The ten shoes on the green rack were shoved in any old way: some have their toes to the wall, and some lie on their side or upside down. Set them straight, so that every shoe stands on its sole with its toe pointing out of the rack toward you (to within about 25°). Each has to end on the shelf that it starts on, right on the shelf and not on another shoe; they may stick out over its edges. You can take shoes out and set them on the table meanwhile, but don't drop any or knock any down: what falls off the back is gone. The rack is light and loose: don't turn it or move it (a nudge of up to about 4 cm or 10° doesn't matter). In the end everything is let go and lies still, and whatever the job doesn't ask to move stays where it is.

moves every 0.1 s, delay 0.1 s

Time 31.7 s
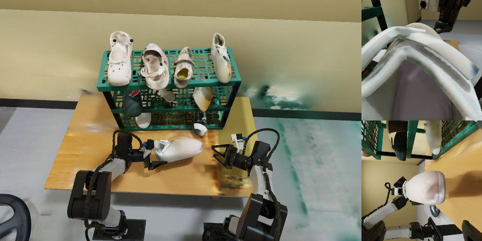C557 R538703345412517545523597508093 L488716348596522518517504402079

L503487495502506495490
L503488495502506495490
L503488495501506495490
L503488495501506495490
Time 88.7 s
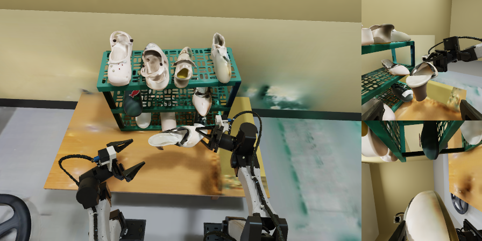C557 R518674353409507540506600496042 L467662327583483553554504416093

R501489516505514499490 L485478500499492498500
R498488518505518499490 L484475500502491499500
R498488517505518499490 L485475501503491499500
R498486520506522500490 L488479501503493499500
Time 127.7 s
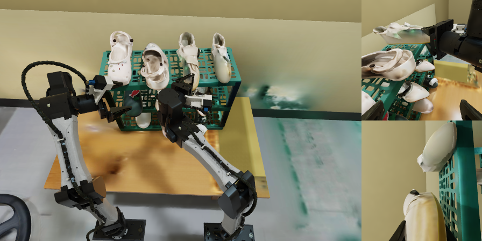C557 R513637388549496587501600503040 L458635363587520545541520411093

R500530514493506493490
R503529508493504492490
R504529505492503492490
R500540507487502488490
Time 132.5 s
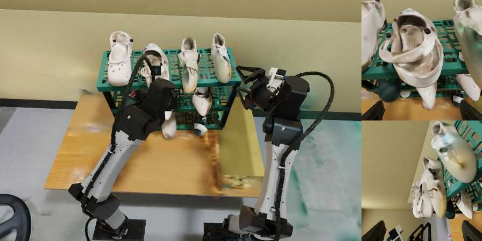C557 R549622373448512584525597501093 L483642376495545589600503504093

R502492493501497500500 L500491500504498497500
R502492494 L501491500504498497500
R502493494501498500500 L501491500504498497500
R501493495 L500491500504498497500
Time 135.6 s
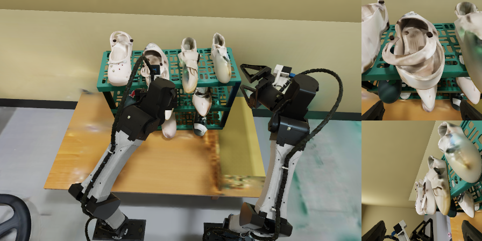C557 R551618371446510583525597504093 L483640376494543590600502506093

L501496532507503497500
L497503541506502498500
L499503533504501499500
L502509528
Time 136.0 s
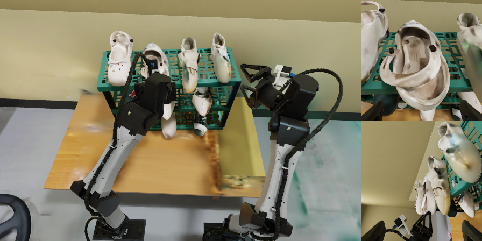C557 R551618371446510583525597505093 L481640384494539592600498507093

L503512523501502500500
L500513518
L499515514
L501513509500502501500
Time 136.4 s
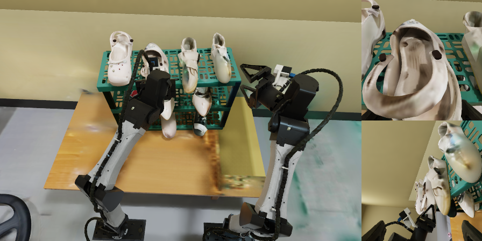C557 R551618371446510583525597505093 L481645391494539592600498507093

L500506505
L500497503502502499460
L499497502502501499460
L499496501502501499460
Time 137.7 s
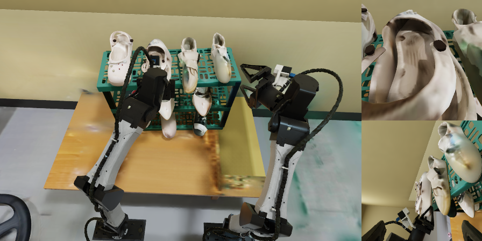C557 R551618371446510583525597505093 L483641389504541591600500496086

L497455458511518499490
L498453456513520499490
L502455458514523499490
L504465467511520500490
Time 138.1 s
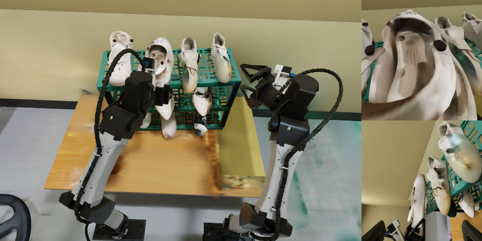C557 R551618371446510583525597505093 L481633377519537591598500479086

L506465466512522500490
L507465462514525501490
L507467458515529501490
L509465454516531501490
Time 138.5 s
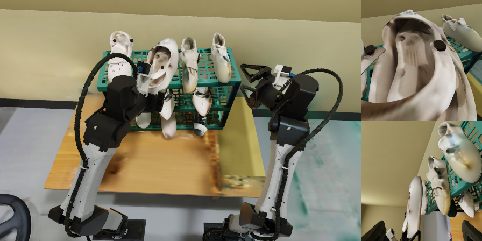C557 R551618371446510583525597505093 L480629368535534587592503462086

L513467455517532501490
L517472458517533502490
L518480461515533503490
L518482464515534503490
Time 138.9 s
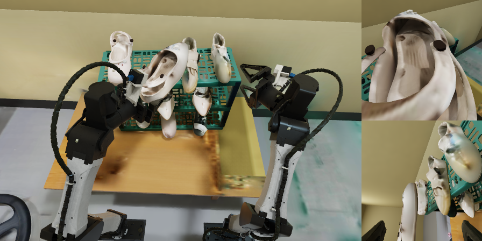C557 R551618371446510583525597505093 L480626358556529578580507440086

R493503491499494498500 L517487467515534502490
R486507483498488497500 L516490468514534502490
R479507473499481496500 L515495473514534501490
R476507467499477496500 L514495477514534500490
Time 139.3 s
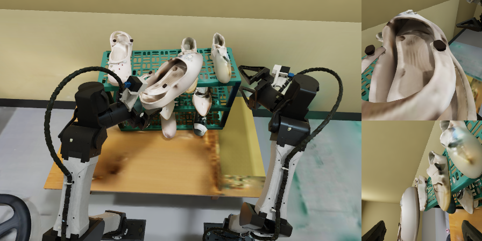C557 R549619369441511580527596506093 L482627352573527562562512422086

R482506474499481497500 L513496483511527500490
R485504474500481499500 L511502487509525499490
R488505475500481501500 L509502487508523498490
R489505475501482502500 L506500486508522497490
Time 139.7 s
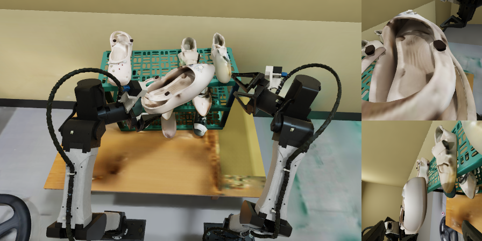C557 R543618361427513568529595513093 L483630351585525546544515411086

R491503481500486502500 L506498487507517497490
R498502484501488503500 L506498488507516496490
R504502486501490505500 L505496488507516495490
R507503488501491505500 L504497490506516495490
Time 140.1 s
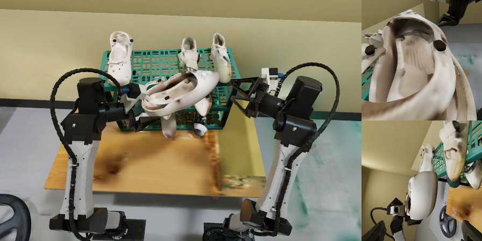C557 R541618356419510558526595519093 L484632351590524536533517407086

R506503489500491505500 L504499493505515495490
R503501490501492504500 L503496492505512495490
R504502493499494504500 L503491489506511494490
R506503495499495505500 L503489488506511494490
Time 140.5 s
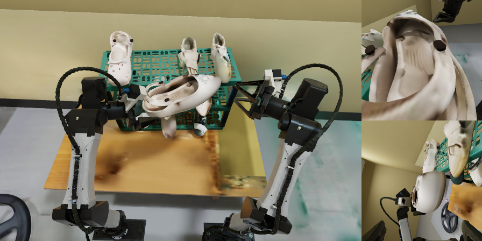C557 R544619354415507553522595523093 L484636352593523529526517405086

R508503495499496505500 L504492490505512494490
R505503496498497504500 L503492491504510494490
R502503497498498503500 L503490490504508494490
R500503498498498502500 L502487487505507495490
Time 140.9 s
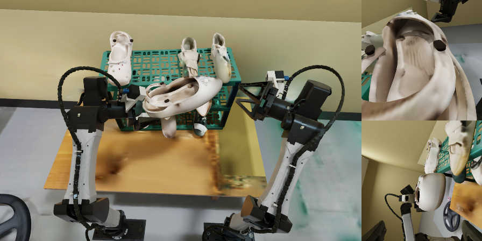C557 R546619353414504551519595524093 L484637353594522525522517404086

R501503498498498502500 L503486487505507495490
R501503499498498502500 L503486487505507495490
R501503499498499502500 L503486487504506495490
R501502498498499502500 L503486487504506494490
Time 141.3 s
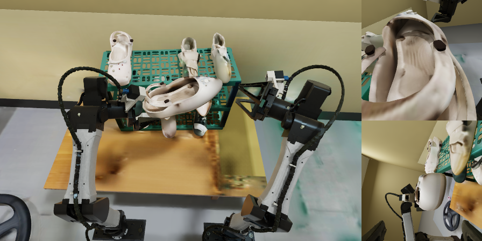C557 R546619353414504550519595524093 L484637353594521525522518404086

R500502498498499502500 L502486487504506494490
R500502498498499502500 L502486487504506495490
R500502498498499502500 L502485486504506495490
R500502498497499503500 L503485486504506495490
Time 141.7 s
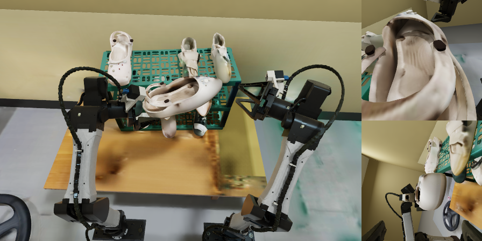C557 R546619353414504550519595525093 L484638353594521525522517404086

R500502497497499503500 L503485486504506495490
R500502496497499503500 L503485486504506495490
R499499494 L503485486504506495490
R498497492 L503485486504506495490
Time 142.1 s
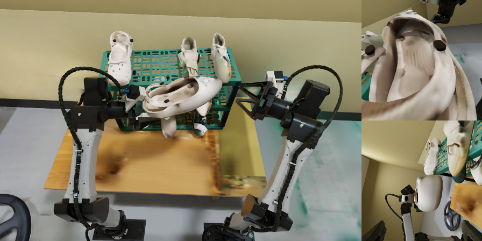C557 R546620355414504550518596523093 L484638353594521525522517404086

R498497492 L503485486504506495490
R498498493 L502485487504506495490
R499499493 L502487488504505496490
R499499493 L501489491504504497490
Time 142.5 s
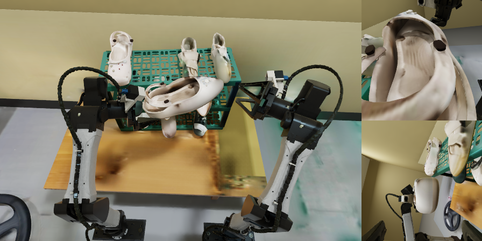C557 R546620355414503550518595524093 L484636352596519522519517403086

R498499493 L501492493503502498490
R498499493 L500493494503502499490
R499499493 L500494494503501499490
R499500493 L500494494503501499490
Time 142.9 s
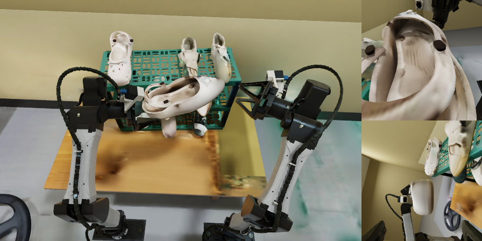C557 R546619355414503550518595524093 L485635351596517521518518403086

R499500493 L500495495
R498500493 L500496496
R499500494 L500497497
R499500494 L500497497
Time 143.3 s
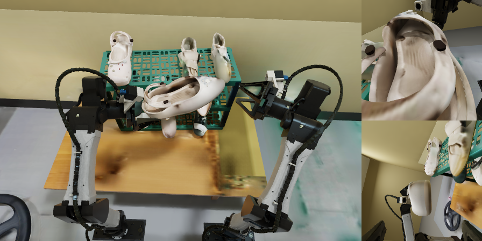C557 R546620354414503550518595524093 L484634351596517522518519404086

R499499493 L500498497
R499499493 L500497497
R499499493 L500498497
R498499493 L500499497
R499499493 L500499497
R494497497500499501487 L500499498
R490495500501498500487
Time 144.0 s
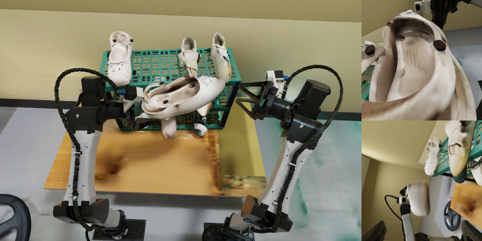C557 R546619355414503550518595524090 L484634350596517522518520404086

R476497505500496499493
R465500509499494499500 L500500499
R471502509497496500500
R476505511496498500500
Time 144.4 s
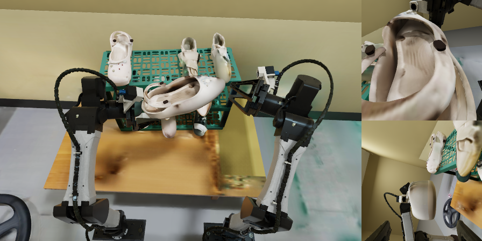C557 R538619356410504544517595527081 L484634350596516521518520404086

R478505513496499500500
R478506513496500500500
R477507513496499501500
R484508512495501501500
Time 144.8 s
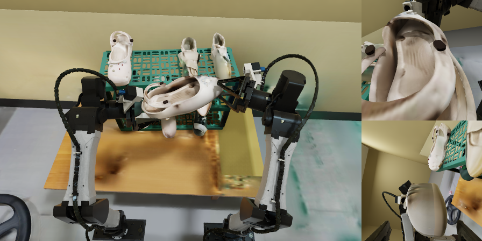C557 R530618358409504540517595528081 L484634350596516521518520404086

R488507511495501501500
R492505508496501501500
R494505507497501501500
R497505506496501501460
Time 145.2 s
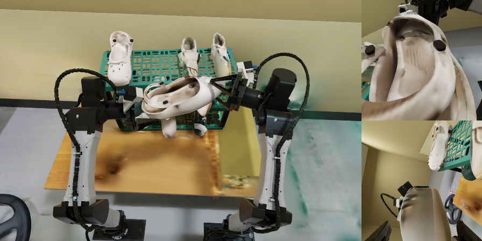C557 R526619359408505539516595527081 L484634350597516521518520404086

R498506506496501501460
R499506505496501501460
R500506505496501500460
R500507505496501500460
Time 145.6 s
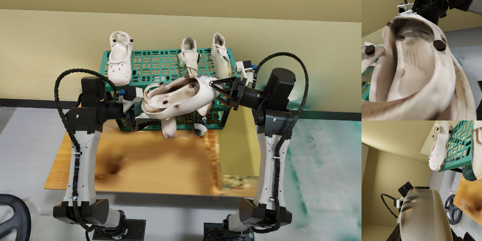C557 R525619360408504539516595527045 L484634350597516521517520404086

R500506505496501500460
R500506505497501500460
R500506505497501500490 L500501501500499501514
R500507505497501500490 L500500500500499501508
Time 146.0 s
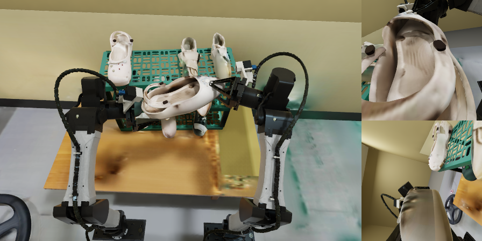C557 R525619360408505539516595527045 L484634350597516521518520404086

R500506505497501500490 L500500501500499501507
R499505503497501500490 L500502502
R499503502 L500503502
R499502502 L500503502
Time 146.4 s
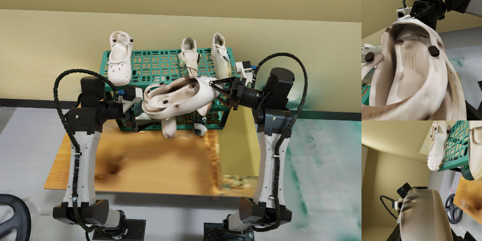C557 R526620361408505539516596525045 L484633350597515521517521404093

R499502501 L492508498496499500500
R499502501 L485512494493499500500
R499501502 L471513495493495500500
L463512498493490501500
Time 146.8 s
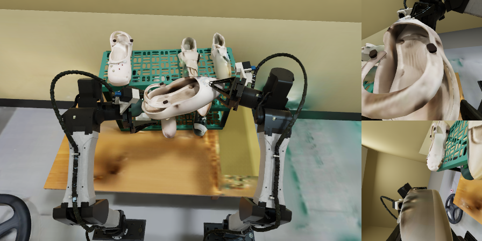C557 R526620361408506539516596524045 L481633349597514522518521404093

L464514503492489501500
L473518500492488507500
L481521497493487513500
L480521498496486517500
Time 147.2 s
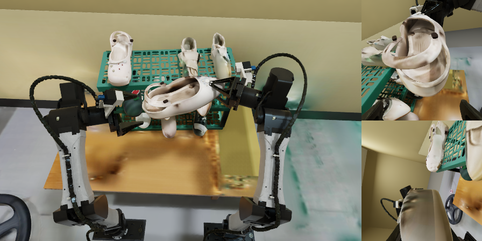C557 R526621361409506540517596524045 L471634348593516533529521407093

L474521501499484518500
L465519509500484514500
L459520516499484510500
L455522522497485507500
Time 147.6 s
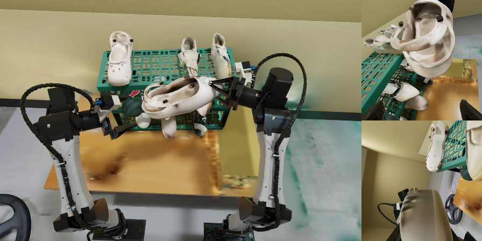C557 R525621361409506540517596524045 L463635348585524546539530413093

L465522520495489505500
R501495503500505501490 L463521522496491503500
R502491508501510501490 L460518523498491501500
R503488511502514500490 L454515523500490500500
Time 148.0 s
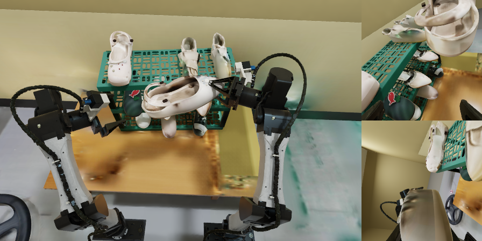C557 R525621362409506542517596523045 L452638353578526557548533419093

R499479506503519501490 L455512520501491499500
R495471499504523502490 L457510518502492499500
R495472495505519502490 L470509514500495499500
R498471496505521504490 L479507510500497499500
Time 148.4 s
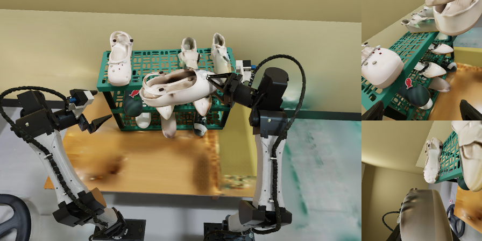C557 R523618365417507555520596518045 L438640358572523566557536426093

R501474503504525505490 L486506506499498498500
R500481510500529506490 L489506505498498498500
R500485512499531507490 L492507505497499498500
R502486509499528507490 L495509505496499498500
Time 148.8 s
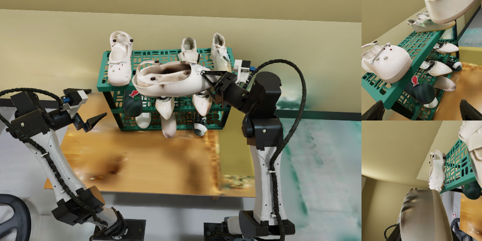C557 R518613364428504569520597515045 L435639359570520568558538428093

R504487506501524506490 L495509505496499498500
R505486503502520506490 L495510505495499498500
R506486501503516505490 L495511504495499498500
R508485499504512504490 L495511504494499498500
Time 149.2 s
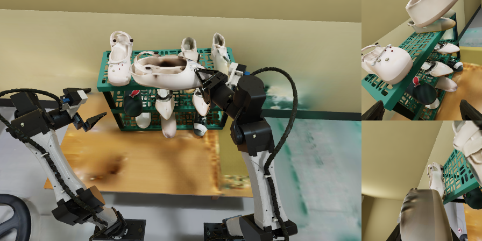C557 R514612366441505581519598509045 L434638359570520568558540429093

R508485497504509504490 L495511504494499497500
R505484495505507504490 L495511504494499497500
R501484493505505504490 L495511504494499497500
R499484491505504504490 L495511505494499497500
